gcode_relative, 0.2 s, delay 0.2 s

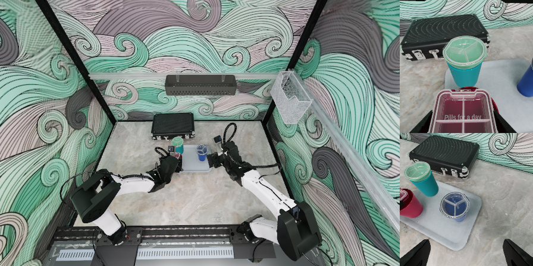R 342 -148 182, 74 33 -58, 41 -91 0, 88. L 363 79 106, 88 -8 -47, -11 -99 -4, 68. Camera -122 -56 898, 64 -2 -77, -1 -100 1

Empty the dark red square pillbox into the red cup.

T1 G91 G1 X0.0 Y0.0 Z0.0 A0.0 B0.0 C0.0 S89.2
T2 G91 G1 X-0.3 Y-0.3 Z-1.8 A-0.1 B-0.1 C-0.2 S57.0
